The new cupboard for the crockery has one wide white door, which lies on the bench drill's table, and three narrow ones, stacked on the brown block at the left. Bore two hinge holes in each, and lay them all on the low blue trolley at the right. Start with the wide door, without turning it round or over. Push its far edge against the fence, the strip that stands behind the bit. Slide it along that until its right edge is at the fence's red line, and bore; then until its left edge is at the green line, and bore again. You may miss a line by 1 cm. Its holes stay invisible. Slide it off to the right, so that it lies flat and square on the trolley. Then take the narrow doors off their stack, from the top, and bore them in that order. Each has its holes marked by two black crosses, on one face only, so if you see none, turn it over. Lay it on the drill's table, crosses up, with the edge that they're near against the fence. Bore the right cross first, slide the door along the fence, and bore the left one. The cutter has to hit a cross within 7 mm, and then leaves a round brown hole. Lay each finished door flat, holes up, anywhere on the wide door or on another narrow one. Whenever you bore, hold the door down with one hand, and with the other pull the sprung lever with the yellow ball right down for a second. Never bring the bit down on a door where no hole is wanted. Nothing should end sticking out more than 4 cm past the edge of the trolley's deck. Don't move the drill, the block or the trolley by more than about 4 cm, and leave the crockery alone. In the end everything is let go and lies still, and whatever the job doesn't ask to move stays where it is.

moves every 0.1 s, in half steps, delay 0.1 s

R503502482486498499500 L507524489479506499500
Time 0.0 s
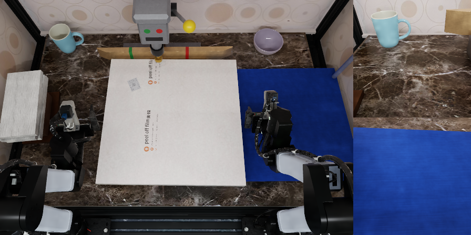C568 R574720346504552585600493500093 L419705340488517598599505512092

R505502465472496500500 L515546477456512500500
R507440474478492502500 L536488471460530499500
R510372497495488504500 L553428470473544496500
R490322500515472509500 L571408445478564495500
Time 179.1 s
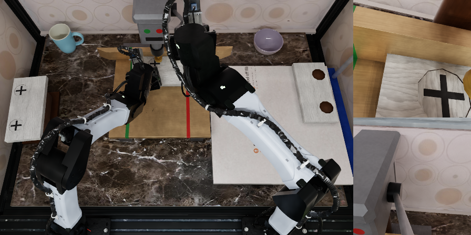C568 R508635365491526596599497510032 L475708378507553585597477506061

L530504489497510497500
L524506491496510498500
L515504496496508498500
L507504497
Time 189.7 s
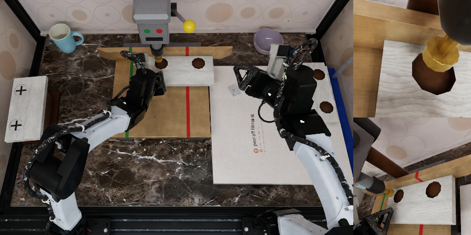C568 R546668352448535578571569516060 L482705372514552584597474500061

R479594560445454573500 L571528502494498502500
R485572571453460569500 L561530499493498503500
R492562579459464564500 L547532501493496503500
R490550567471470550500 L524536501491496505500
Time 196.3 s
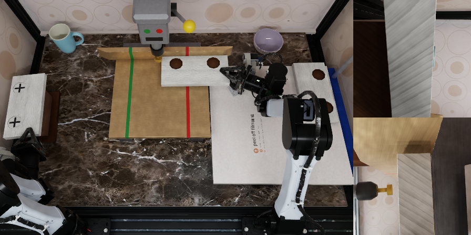C568 R538709377412506546506600498019 L380713323477519595496402518021

R498500494501496504482 L511508491492500481490
R513484484504498502490 L526470494498510481490
R528468475507502502490 L543434496506520485490
R550442441507510505490 L578408504510542490490
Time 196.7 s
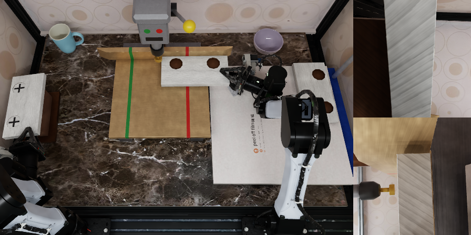C568 R538710376412504547503600498019 L380709323477520595492402519020

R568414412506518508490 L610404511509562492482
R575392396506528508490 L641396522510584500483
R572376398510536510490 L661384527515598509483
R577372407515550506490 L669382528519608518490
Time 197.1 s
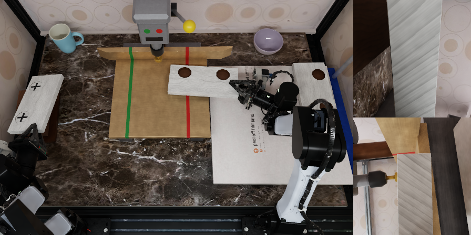C568 R546706361417506555500599490018 L392701323498524597487404523018

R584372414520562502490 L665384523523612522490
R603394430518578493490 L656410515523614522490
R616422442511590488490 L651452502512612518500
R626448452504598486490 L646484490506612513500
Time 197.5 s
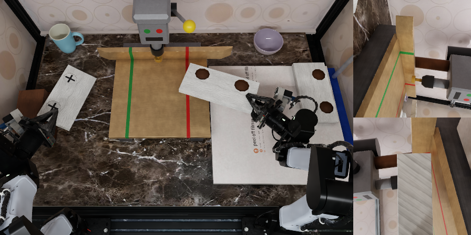C568 R557695344436507577497599489018 L414686330543521588505402521000

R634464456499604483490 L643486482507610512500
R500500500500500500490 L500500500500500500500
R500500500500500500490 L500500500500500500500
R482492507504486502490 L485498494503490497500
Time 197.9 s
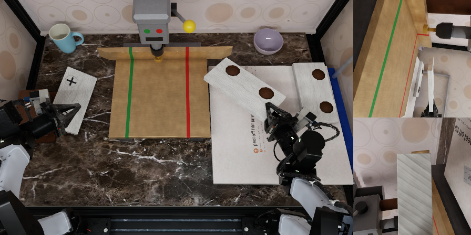C568 R568696337465515592499599483018 L427689332568529568517405525000

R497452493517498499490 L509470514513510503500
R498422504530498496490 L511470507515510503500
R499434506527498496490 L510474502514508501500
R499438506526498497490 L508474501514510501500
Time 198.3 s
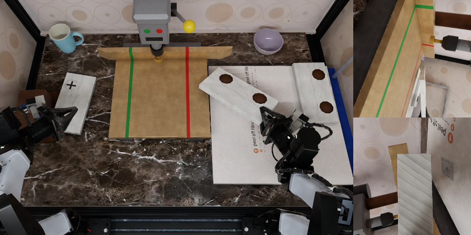C568 R567701336463521590497597476018 L425690332565531569515405529000

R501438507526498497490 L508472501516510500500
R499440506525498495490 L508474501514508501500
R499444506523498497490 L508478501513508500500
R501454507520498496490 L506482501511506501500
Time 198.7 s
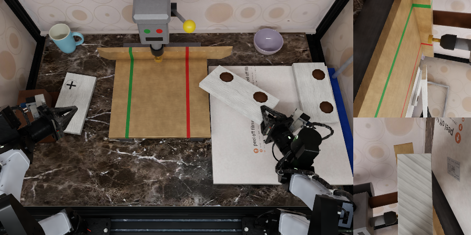C568 R567698336463518591497598480018 L425689333566530569516405527000

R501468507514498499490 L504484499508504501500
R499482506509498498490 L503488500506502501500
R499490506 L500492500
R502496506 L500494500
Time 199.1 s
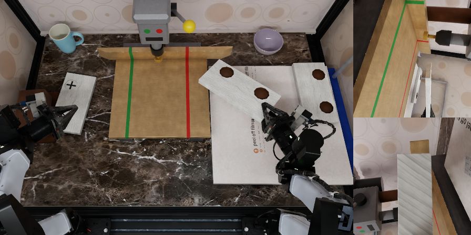C568 R566693337461512592499599487018 L426688333567528569516404523000

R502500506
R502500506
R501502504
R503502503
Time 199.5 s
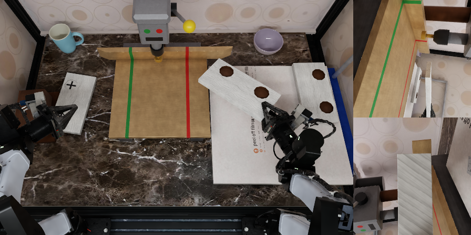C568 R566693337461511591499599488018 L426687333567527569517404522000

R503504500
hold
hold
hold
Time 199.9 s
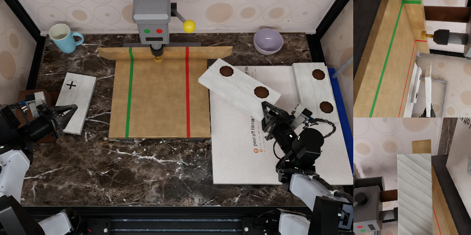C568 R566693337461511591499599488018 L426687333567527569517404522000

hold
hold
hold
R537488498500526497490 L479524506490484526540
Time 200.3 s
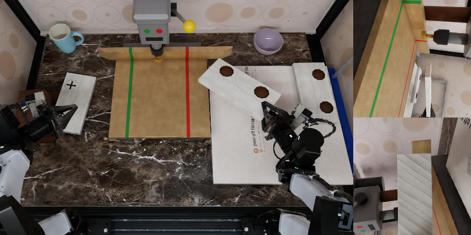C568 R566693337461511591499599488018 L426687333567527569517404522000

R573474495504552492490 L459544513479468553540
R602458477507580489490 L448534519479458582540
R618458458508598488490 L443520518481454600540
R606508463494602492490 L440512512480454609540
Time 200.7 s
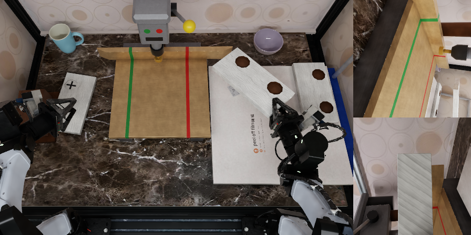C568 R575683336482504598501600496018 L424688335551544574535411529054

R589562477477600500490 L435512506477450611528
R565618501459592500490 L438528494464448604512
R552640510450584499490 L442540480452446596505
R540608511461570496490 L440544479433442583500
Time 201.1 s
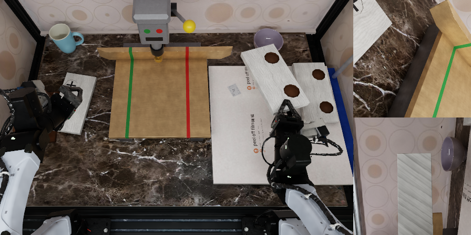C568 R581689336522512597503599487018 L423686338512565575567439542091

R533554515479556496490 L435546483420434573500
R530522509499540498490 L437538508418432561500
R527524501506528501490 L442530521422434556500
R521544491506518501490 L452524526438446545500
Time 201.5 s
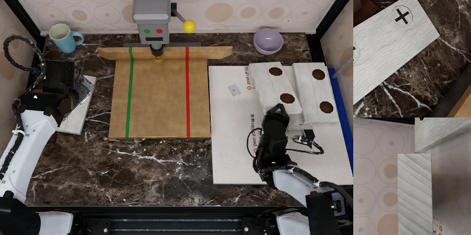C568 R583702340542526587502596471018 L422689345476584549567477571091

R516552487506514501490 L459522523455456537500
R513544481506510501490 L461518490466470528500
R514538479503510500490 L465514472475480523500
R512538477498508504514 L469514461480488519500
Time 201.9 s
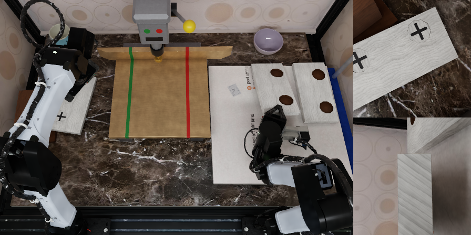C568 R584708341545523586501597474018 L420690355460587530554496584091

R511540478495508507512 L474514467483492517500
R512544477492508509522 L477512475486494514500
R514556476486508509511 L480512478486496514500
R515562477481508508517 L483512483489496512500
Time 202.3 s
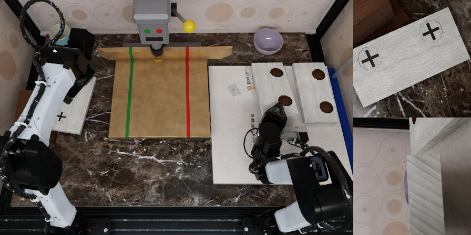C568 R584708342545520587496598479037 L418690352457587525552501586091

R514566479479506509511 L487512490492498509500
R513566481479506509517 L492510493494500505500
R515568483478504510512 L497508497
R515570483478504510517 L499506498
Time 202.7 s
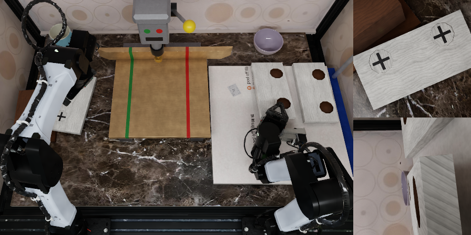C568 R585711342545522587491597480059 L416691350453585521550506586091

R515568483478504510511 L499506498
R508564468471500505506 L502504499
R502558452467494501500 L502504499
R493578418442484493500
